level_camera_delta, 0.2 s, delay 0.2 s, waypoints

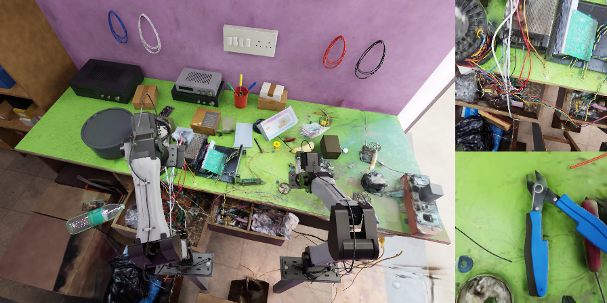R 278 922 484, -1 88 48, 100 -1 4, 46. L -210 681 441, 3 89 45, 100 -2 -3, 92. Camera 983, -1 82 57, 100 2 0

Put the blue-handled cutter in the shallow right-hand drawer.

R506498507501502500501 L500500500
